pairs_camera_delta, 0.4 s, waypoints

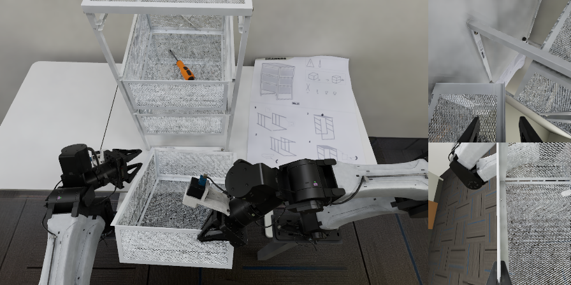R -22 196 534, -73 59 34, 5 -45 89, 3. L -230 49 776, 61 -32 72, 5 -89 -45, 45. Camera 828, 2 -50 -87

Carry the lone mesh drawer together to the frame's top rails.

R: position x=+0 y=+0 z=+0 rotation rx=-0.1 ry=+0.1 rz=+0.1 grip=-3 | L: position x=+20 y=+0 z=+1 rotation rx=+0.9 ry=-1.2 rz=-0.6 grip=+1
